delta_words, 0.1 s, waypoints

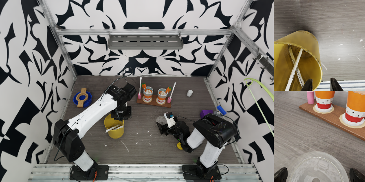R 186 854 452, -46 40 79, 86 -1 51, 87. L -68 703 384, 3 100 8, 100 -3 -2, 25. Camera 883, 1 77 64, 100 -1 0

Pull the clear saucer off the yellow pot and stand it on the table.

R right 1 down 6 near 3 tipaway 0 close 1 L right 1 up 8 tipaway 0 open 1
